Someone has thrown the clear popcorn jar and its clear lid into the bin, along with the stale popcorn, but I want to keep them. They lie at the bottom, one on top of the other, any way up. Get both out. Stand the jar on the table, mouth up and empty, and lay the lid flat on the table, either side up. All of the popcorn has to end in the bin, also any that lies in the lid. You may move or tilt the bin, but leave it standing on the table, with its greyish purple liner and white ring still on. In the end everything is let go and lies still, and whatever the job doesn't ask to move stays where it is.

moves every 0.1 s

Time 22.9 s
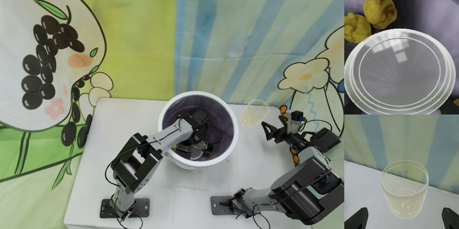C563 R608672330467533589594505533092 L517703309504600495470497405092

R495479500507496497500 L507499500
R495479500507497497500 L506498500
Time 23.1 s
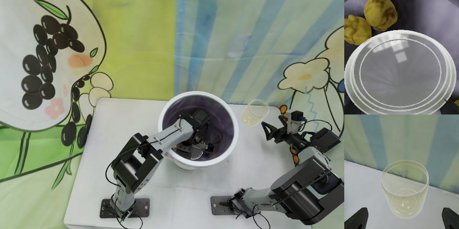C563 R608672330467533589594506533092 L517703309504600495471497404092

R496479500507497497500 L505498501
R496479500507497497500 L504498501
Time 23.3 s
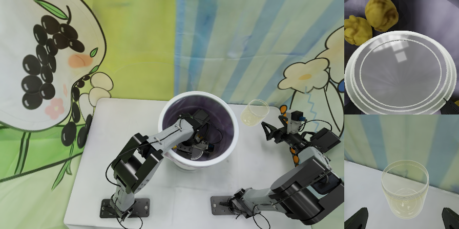C563 R608672330467533589594506533092 L517703309504600495471497404092

R496479500507497497500 L504498501
R496479500507497497500 L504498501500501500495
R496479500507497498500 L504498501500501500495
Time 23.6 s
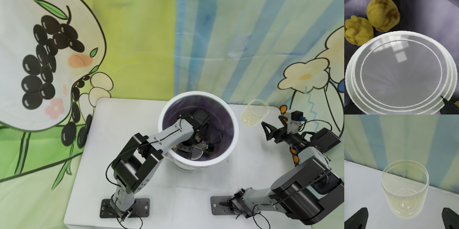C563 R608672330467533589594506533092 L517703309504600495471497404091

R496479500507497497500 L504498501500501500495
R496479500507497497500 L504498500500501500495
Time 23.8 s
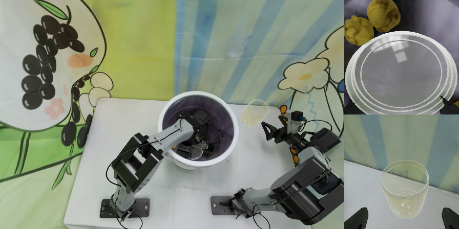C563 R608672330467533589594506533092 L517703309504600495471497404090

R496479500507497497500 L504498500500501500495
R496479500507497497500 L504498500500501500508
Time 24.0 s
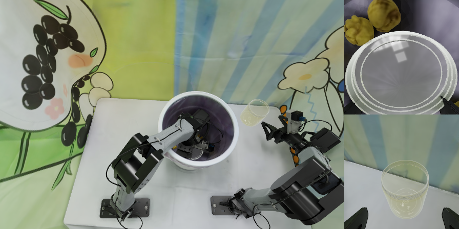C563 R608672330467533589594505533092 L517703309504600495471497404090

R496479500507497497500 L504498500
R496481501507497498500 L504498500
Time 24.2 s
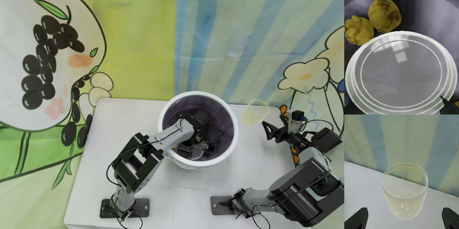C563 R608669330468531589594502533092 L518703309504600495471497404090

R496487501505497499500 L503499500
R496493500503497501500 L502499500
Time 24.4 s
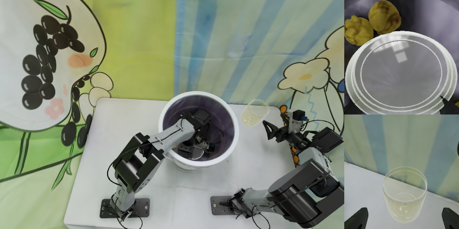C563 R608668330467530590594501534092 L518703309504600495471497404090

R497495500502498501500
R497495500
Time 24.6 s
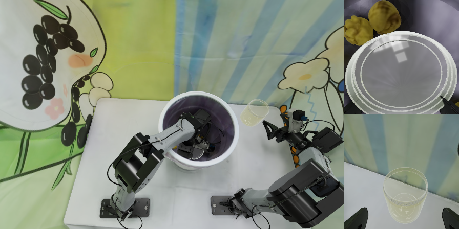C563 R608668330467529590594501535092 L518703309504600495471497404090

R498496500
R498496500
R498496500
R498496500
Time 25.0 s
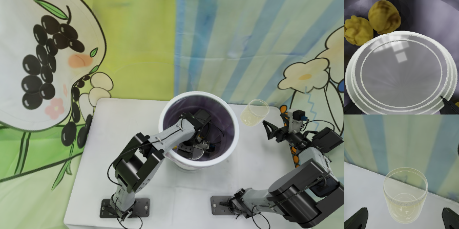C563 R608668330467529590594501535092 L518703309504600495471497404090

R498496500
R498496500
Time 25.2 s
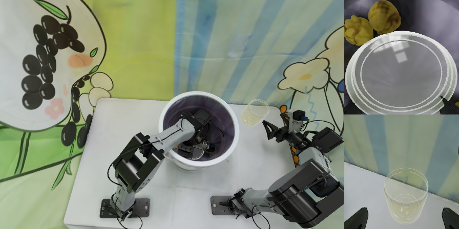C563 R608667330466529590594501535092 L518703309504600495471497404090

R499497500
R499498500
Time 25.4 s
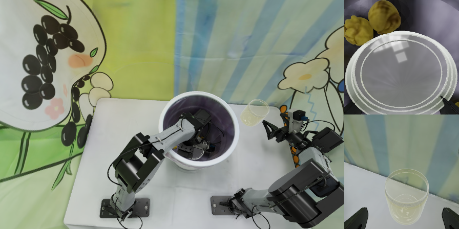C563 R607667330466528590593501536092 L518703309504600495471497404090

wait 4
L500488501502498497500
L500477502502496495500
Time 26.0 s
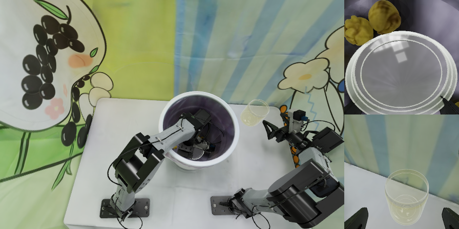C563 R607667330465528590593501536092 L518702309504600495471497404090

L501464502503493492500
L504451504505490489500
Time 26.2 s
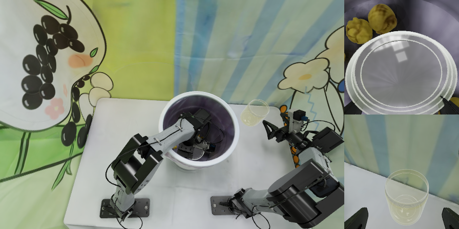C563 R607667330465528590593501536092 L518701308505600495471496404090

L507441507507488486500
L507439507507486486500
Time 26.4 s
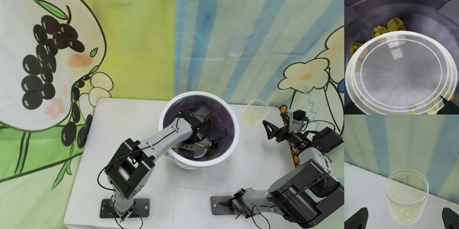C563 R607667330465528590593501536092 L520693308511599498474501403090

L505438505506484487500
L504437505505483487500
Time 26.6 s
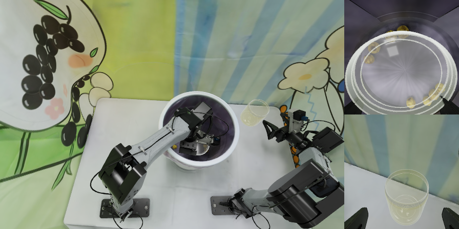C563 R607667330466528590593501536092 L522682309517599502481505402090

L503432505506481486500
L501429505506480486500
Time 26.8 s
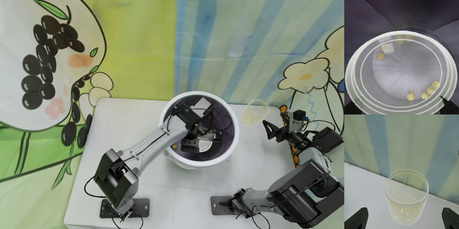C563 R607667330466528590593501536092 L523673309522597506489508401090

L496424504505478485500
L493421504505476484500
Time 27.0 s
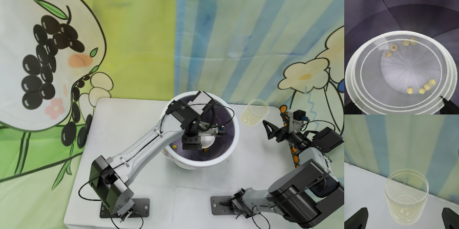C563 R607667330466528590593501536092 L523665309526596509496510401090

L487418504504474482500
L480416505503471481500
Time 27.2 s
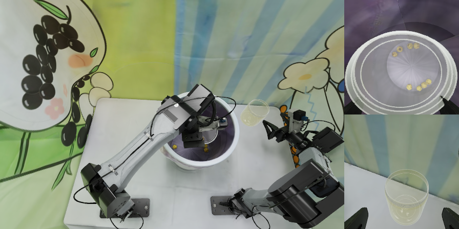C563 R607667330466528590593501536092 L523650310533593515510513401090

L470417505501469480500
L465419504500468479500
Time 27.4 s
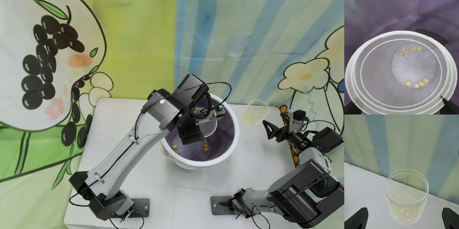C563 R607667330466528590593501536092 L519637310539590521525511404090

L457428504498467479500
L452435503497467478500
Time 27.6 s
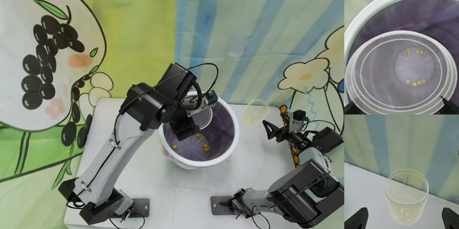C563 R607667330466528590593501536092 L513626312543586527541508409090

L445450502494466479500
L441461501492467480500
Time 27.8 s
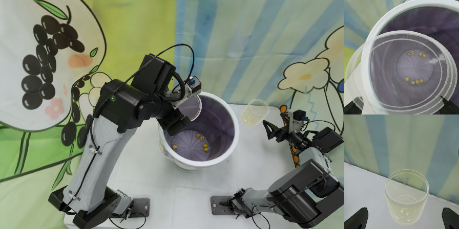C563 R607667330466528590593501536092 L504619313546583532557500418090

L439478500490468481500
L439490500489470482500
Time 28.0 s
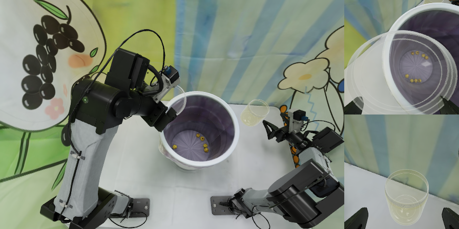C563 R607667330466528590593501536092 L493615315547581536570491429090

L439509498486471484500
L441524497483473486500
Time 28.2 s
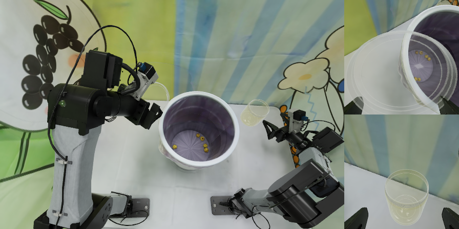C563 R607667330466528590593501536092 L482617316546580538580481443090

L448541497481475490500
L453551496481477493500
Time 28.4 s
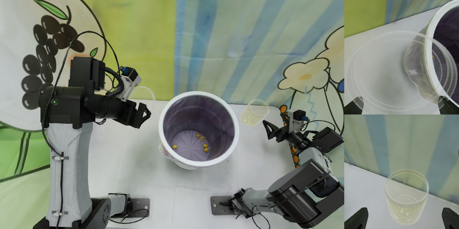C563 R607667330466528590593501536092 L475622316545582536585474454090

L463560495483480498500
L469565495486482503500
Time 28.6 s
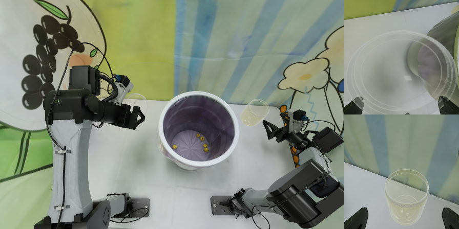C563 R607667330466528590593501536092 L469632317543585531588468466090

L476570492486485507500
L476574490486485511500
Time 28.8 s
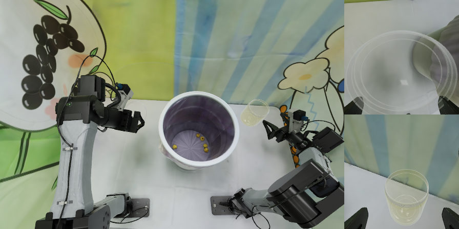C563 R607667330466528590593501536092 L466647316539589526591468475090

L478577490487486515500
L480578489487488517500
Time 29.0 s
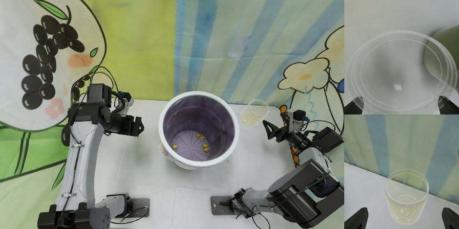C563 R607667330466528590593501536092 L464660316532592521594472481090

L483577487487489518500
L483577487488490519500
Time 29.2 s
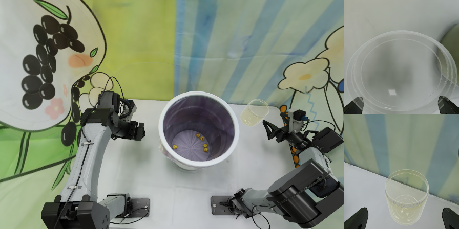C563 R607667330466528590593501536092 L463669315526595518596477484090

L484575488488491519500
L484574487487492518500
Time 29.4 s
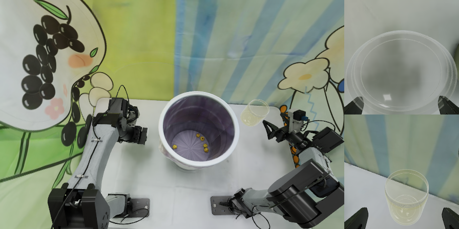C563 R607667330466528590593501536092 L463685314517598512598485487090

L485562488490492516500
L486552489493493513500
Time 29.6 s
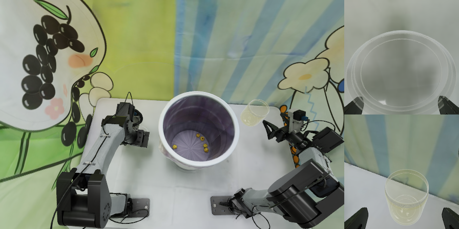C563 R607667330466528590593501536092 L462695314511599507599490489090

L487538490496494510500
L488530491497495507500
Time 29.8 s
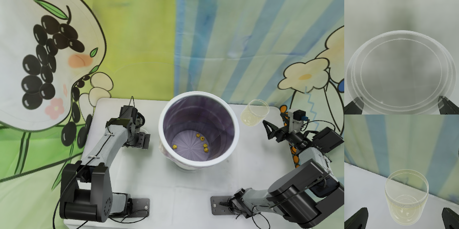C563 R607667330466528590593501536092 L461700313507600506599493491090

L489522492498496505500
L491519492498496504500
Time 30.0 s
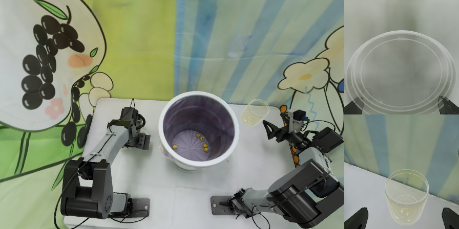C563 R607667330466528590593501536092 L461703313507600506599494491090

L491513492498496504500
L491509492499496504500
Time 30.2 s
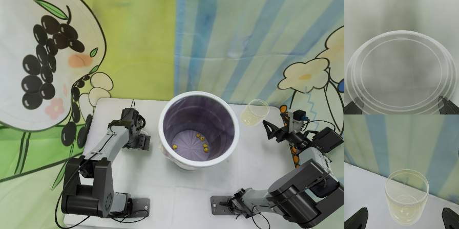C563 R607667330466528590593501536092 L461704313507600505599494491090

L491507493499497504500
L492506493499497504500
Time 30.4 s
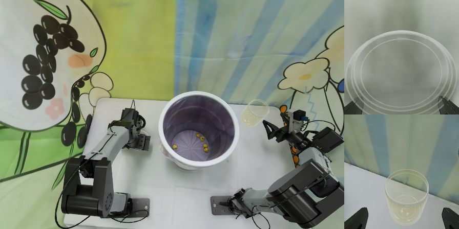C563 R607667330466528590593501536092 L461705313506600505599494491090

L492505494499497504500
L492505494499497504500
L492505494499497504500
L492505494499497504500
L492505494499497503500
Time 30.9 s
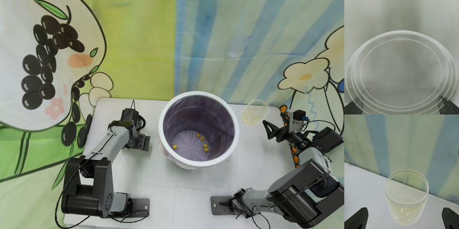C563 R607667330466528590593501536092 L460705312505600505600495492090

L493505494499497503500
L495503497500498502500
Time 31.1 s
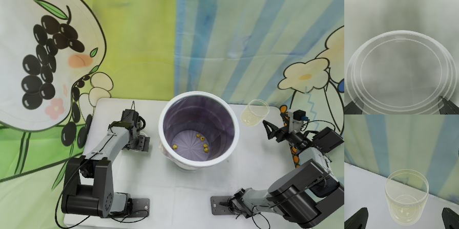C563 R607667330466528590593501536092 L460705312504600504600496492090

L496502498
L496501498
